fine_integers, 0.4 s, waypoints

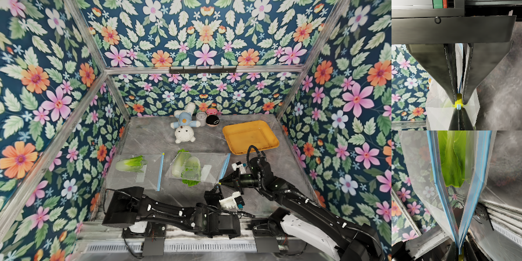R 154 -59 187, 13 90 -41, -40 -33 -85, 7. L 133 -37 188, 92 -25 -30, -37 -31 -87, 2. Camera -124 52 890, 64 1 -77, 0 -100 -1
15437,-5884,18725,-19376,4894,1405,703,13252,-3690,18849,-16594,14351,-14458,184

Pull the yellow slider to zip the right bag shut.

20814,-7630,16803,-19373,5090,1439,0,13122,-3739,19123,-16659,14492,-14544,0
